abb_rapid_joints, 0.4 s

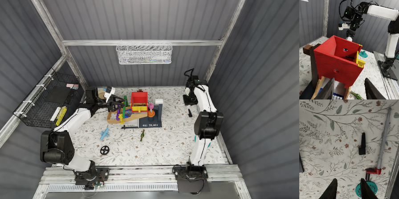R joints -6 114 110 -77 1 -6, 414 -340 168, 15 -3 -99, 2 -100 3, 36. L joints -5 90 65 -5 75 14, 354 113 277, 14 -98 -13, -95 -17 26, 46. Camera -119 -55 894, 63 0 -78, -1 -100 -1
T_ROB_R: MoveAbsJ [-5.8,113.5,110.4,-76.9,1.5,-5.5], vmax, fine, tool0;
T_ROB_R: g_MoveTo 36.3;
T_ROB_L: MoveAbsJ [-4.6,90.3,65.0,-5.2,74.9,13.8], vmax, fine, tool0;
T_ROB_L: g_MoveTo 46.5;

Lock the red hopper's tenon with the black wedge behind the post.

T_ROB_R: MoveAbsJ [-10.3,125.2,116.5,-77.3,-0.1,-10.2], vmax, fine, tool0;
T_ROB_R: g_MoveTo 35.8;
T_ROB_L: g_MoveTo 46.4;
